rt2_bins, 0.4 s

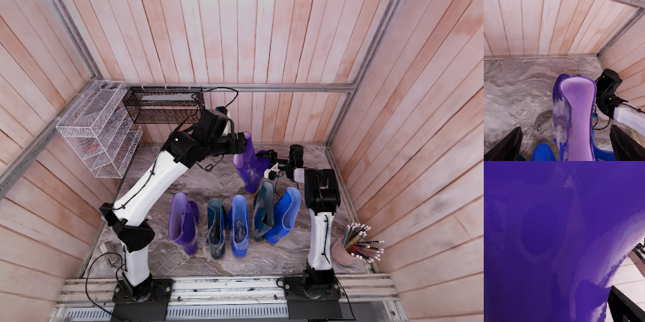R 495 -134 143, 18 98 -7, 36 0 93, 75. L 388 -27 386, 68 -43 -59, -29 -90 33, 86. Camera -125 -46 900, 64 -1 -77, -1 -100 0

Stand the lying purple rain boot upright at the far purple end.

0 129 127 129 127 128 125 159 123 110 117 132 129 135 21
